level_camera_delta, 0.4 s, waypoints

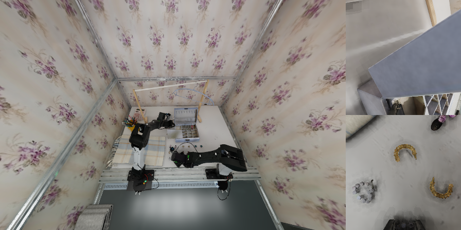R 28 871 243, -36 87 34, 70 1 71, 20. L 18 820 544, 78 58 24, 63 -74 -24, 0. Camera 886, 0 77 64, 100 0 0

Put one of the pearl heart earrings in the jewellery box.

R518436527501512499496 L498511497497499503500
